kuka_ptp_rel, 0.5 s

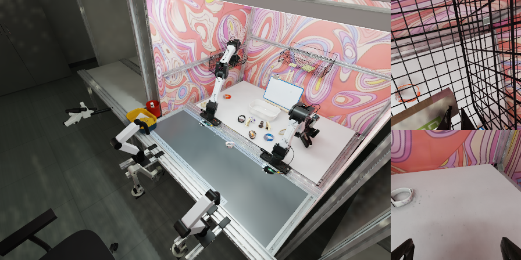R joints 2 98 25 55 14 6, 411 -331 94, 93 -20 -31, -22 -98 -2, 87. L joints 21 126 151 -88 -2 -56, 445 483 283, 41 20 -89, 90 -25 35, 9. Camera -926 -566 1037, 49 56 -67, 75 -66 0

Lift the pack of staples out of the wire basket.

L: PTP_REL {A1 0.02, A2 -1.00, A3 -3.36, A4 2.29, A5 0.01, A6 0.00}
L: GRIP(8.4)
